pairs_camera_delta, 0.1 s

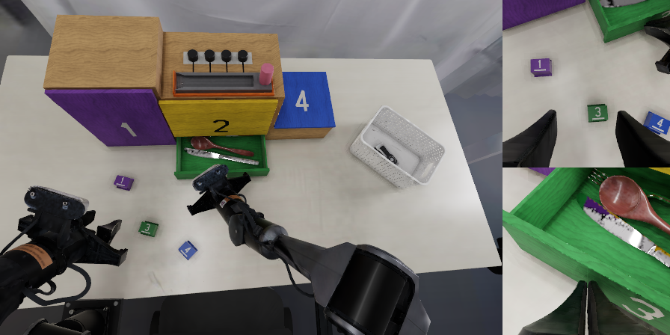R -109 36 682, -46 -37 80, 83 -49 25, 0. L -269 98 467, 8 -19 98, 94 33 -1, 44. Camera 707, 9 -30 -95

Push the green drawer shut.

R: position x=-2 y=-53 z=+18 rotation rx=+2.2 ry=+1.1 rz=+3.9 | L: position x=+0 y=+0 z=+0 rotation rx=-0.1 ry=-0.1 rz=+0.1 grip=+1
